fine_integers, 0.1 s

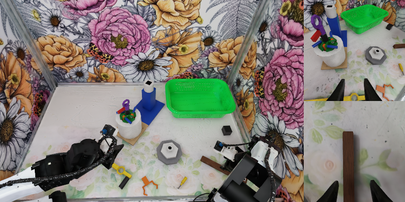R 179 -387 62, 27 34 -90, 83 -55 4, 51. L 188 72 232, 68 -55 -49, -62 -78 2, 31. Camera -145 -50 876, 65 -1 -76, -2 -100 0
17899,-38693,6198,-25500,-13913,-6090,5109,18813,7183,23169,23140,-7924,13515,3053

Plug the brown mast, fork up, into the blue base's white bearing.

17720,-37365,6155,-24775,-13593,-6455,5154,18823,7189,23197,23126,-7928,13514,3094
